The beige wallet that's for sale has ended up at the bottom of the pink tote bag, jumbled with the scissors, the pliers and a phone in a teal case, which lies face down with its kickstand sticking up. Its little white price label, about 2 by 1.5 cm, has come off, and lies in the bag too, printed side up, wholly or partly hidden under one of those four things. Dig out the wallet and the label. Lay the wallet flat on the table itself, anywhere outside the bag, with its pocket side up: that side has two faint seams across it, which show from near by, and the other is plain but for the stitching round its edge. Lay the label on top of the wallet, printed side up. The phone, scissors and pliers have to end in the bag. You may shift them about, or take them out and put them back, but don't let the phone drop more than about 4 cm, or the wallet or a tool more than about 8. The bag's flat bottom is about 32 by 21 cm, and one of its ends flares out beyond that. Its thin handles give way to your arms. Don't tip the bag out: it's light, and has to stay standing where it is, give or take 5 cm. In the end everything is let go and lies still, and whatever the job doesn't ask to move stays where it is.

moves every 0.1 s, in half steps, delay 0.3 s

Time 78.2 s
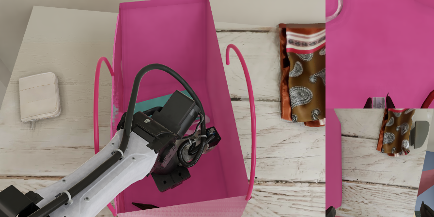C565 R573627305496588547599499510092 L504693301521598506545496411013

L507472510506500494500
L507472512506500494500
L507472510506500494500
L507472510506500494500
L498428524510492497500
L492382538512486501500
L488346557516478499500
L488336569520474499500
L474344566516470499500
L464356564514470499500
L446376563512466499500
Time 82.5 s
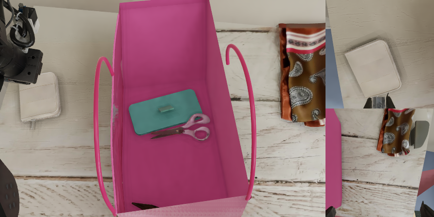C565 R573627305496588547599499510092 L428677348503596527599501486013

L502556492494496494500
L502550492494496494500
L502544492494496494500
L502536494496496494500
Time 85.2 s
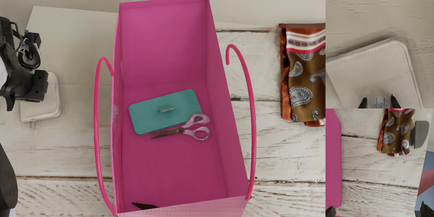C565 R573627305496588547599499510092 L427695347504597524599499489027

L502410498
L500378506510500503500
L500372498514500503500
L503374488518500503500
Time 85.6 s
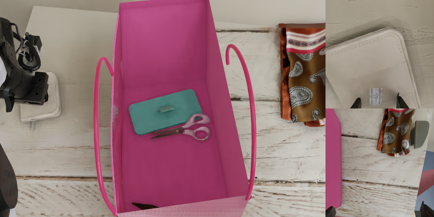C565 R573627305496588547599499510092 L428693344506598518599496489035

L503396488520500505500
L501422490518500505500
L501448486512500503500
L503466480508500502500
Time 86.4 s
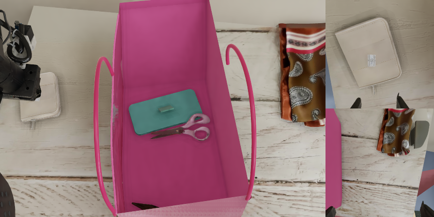C565 R573627305496588547599499510092 L430679338506598519599496489035

L498464498512500503500
L498464500510500503500
L498464500510500503500
L498464500510500503500
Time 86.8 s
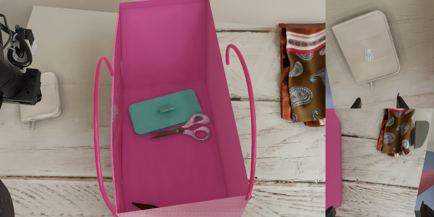C565 R573627305496588547599499510092 L430679337506598520599496489035

L498464500510500503500
L498464500510500503500
L498464500510500503500
L498470500508500502500
L498482500
L498496500
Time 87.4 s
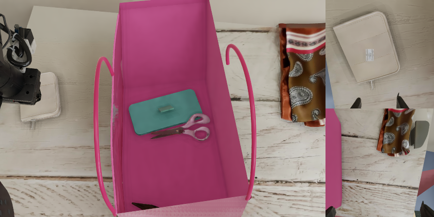C565 R573627305496588547599499510092 L430677337505597522599497489035

hold
hold
hold
hold
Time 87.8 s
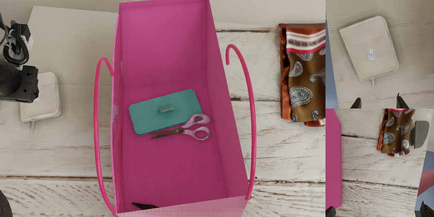C565 R573627305496588547599499510092 L430674337505597524599498489035

hold
hold
hold
hold
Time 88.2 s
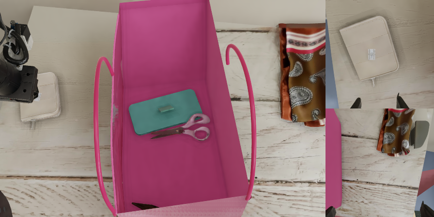C565 R573627305496588547599499510092 L430674337505597524599498489035

hold
hold
hold
hold
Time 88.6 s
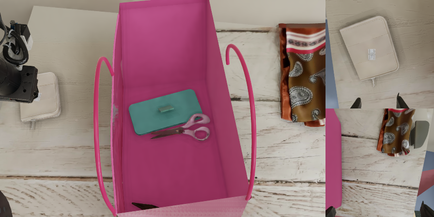C565 R573627305496588547599499510092 L430674337505597524599498490035

done
